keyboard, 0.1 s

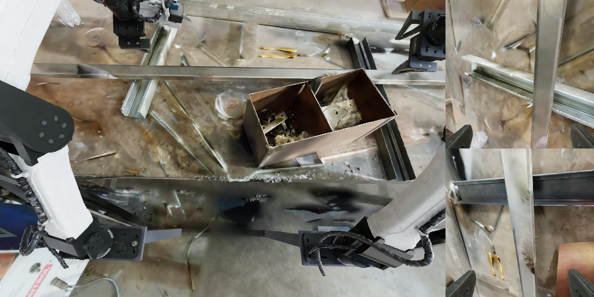R 463 373 416, 0 93 36, -11 36 -93, 89. L -193 335 455, 6 90 44, -2 44 -90, 90. Camera 551, 0 93 37, 100 0 0

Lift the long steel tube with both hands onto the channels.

R> d1 r4 s2 z5 L> r5 s1 z4
